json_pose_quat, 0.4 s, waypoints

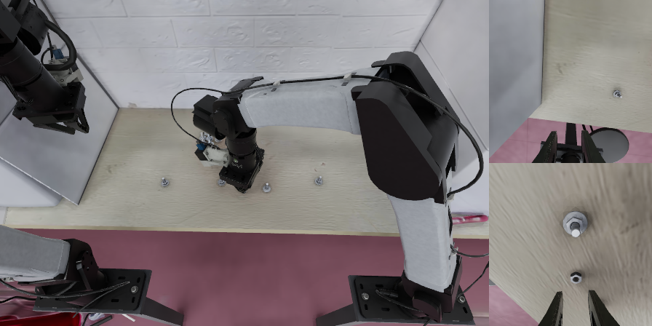R 232 16 35, -3 -1 -100, 92 -38 -2, 26. L 263 349 192, 15 2 -99, 15 -99 0, 25. Camera -83 -5 556, 59 3 -81, 3 -100 -2
{"right": {"position": [0.232, 0.016, 0.035], "rotation": [0.002, -0.832, -0.555, 0.013], "gripper": 0.026}, "left": {"position": [0.263, 0.349, 0.192], "rotation": [0.005, -0.994, -0.077, -0.075], "gripper": 0.025}}

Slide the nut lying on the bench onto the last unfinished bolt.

{"right": {"position": [0.233, 0.019, 0.014], "rotation": [-0.005, -0.829, -0.559, 0.010]}, "left": {"rotation": [0.005, -0.994, -0.076, -0.074], "gripper": 0.026}}
